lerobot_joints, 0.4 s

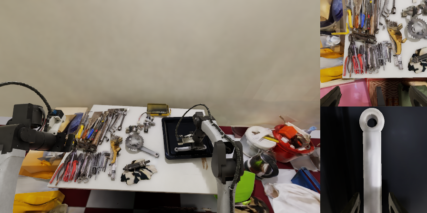R joints 5 132 108 -66 -8 -90, 439 -239 34, -2 14 -99, 100 9 0, 40. L joints 12 76 98 -85 6 12, 271 341 312, 47 0 -88, -1 -100 0, 93. Camera -42 -30 858, 70 -1 -71, 2 -100 4
{"right_j1.pos": 4.9, "right_j2.pos": 131.5, "right_j3.pos": 107.8, "right_j4.pos": -66.4, "right_j5.pos": -8.0, "right_j6.pos": -90.2, "right_grip.pos": 43, "left_j1.pos": 12.2, "left_j2.pos": 76.5, "left_j3.pos": 98.5, "left_j4.pos": -84.7, "left_j5.pos": 5.9, "left_j6.pos": 11.6, "left_grip.pos": 100}

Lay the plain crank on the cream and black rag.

{"right_j1.pos": 5.6, "right_j2.pos": 131.7, "right_j3.pos": 105.7, "right_j4.pos": -64.4, "right_j5.pos": -8.0, "right_j6.pos": -89.6, "right_grip.pos": 41, "left_j1.pos": 12.2, "left_j2.pos": 76.5, "left_j3.pos": 98.5, "left_j4.pos": -84.7, "left_j5.pos": 5.9, "left_j6.pos": 11.6, "left_grip.pos": 100}
